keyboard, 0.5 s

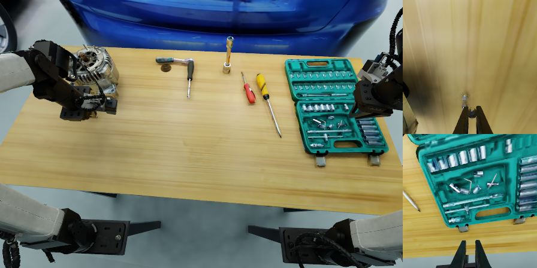R 405 435 251, 0 100 0, 98 0 -21, 12. L -364 520 308, 0 99 12, -3 12 -99, 9. Camera 575, -1 91 41, 100 2 0

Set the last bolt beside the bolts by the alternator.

R> d1 r2 w1 i1 x1 L> a5 f21 w5 x4
